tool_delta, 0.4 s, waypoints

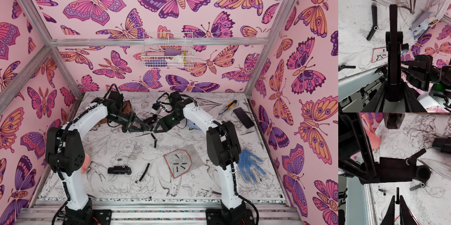R -69 752 482, -74 65 -16, 37 60 71, 7. L -131 720 478, 82 56 -9, 48 -60 64, 30. Camera 884, 0 78 62, 100 1 0

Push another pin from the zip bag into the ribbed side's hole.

R502501502500499501493 L500500500500500500470
